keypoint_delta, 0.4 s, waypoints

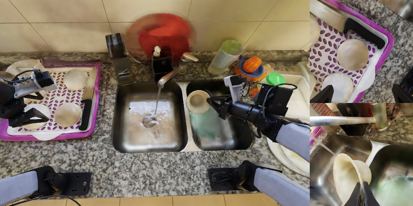R 224 479 234, -63 51 58, 77 37 51, 5. L -357 406 168, 22 97 6, 51 -7 -86, 91. Camera 710, 1 91 42, 100 -1 0

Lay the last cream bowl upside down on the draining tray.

R486489493485480493474471496 L545480489517490493537494512
